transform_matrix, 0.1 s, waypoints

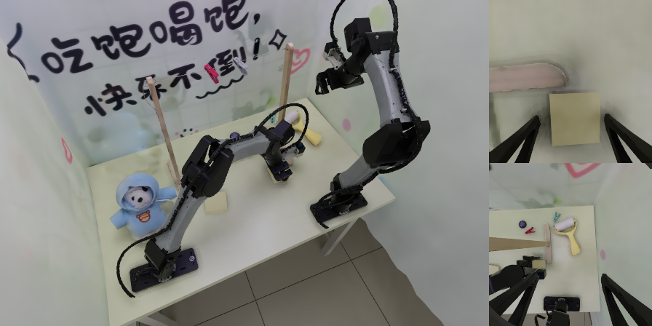R 277 -357 302, 47 0 -88, 0 -100 0, 93. L 209 -176 18, 3 -34 -94, -100 -3 -2, 88. Camera -295 157 878, 55 -20 -81, -35 -94 0
right matrix: 0.883 -0.004 0.470 0.277 -0.005 -1.000 0.001 -0.357 0.470 -0.003 -0.883 0.302; gripper: 0.093
left matrix: 0.021 -0.999 0.033 0.209 -0.939 -0.031 -0.342 -0.176 0.343 -0.024 -0.939 0.018; gripper: 0.088

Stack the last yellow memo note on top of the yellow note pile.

right matrix: 0.883 -0.003 0.470 0.277 -0.004 -1.000 0.001 -0.357 0.470 -0.003 -0.883 0.302
left matrix: 0.024 -0.999 0.028 0.207 -0.947 -0.032 -0.321 -0.172 0.321 -0.019 -0.947 0.007; gripper: 0.089
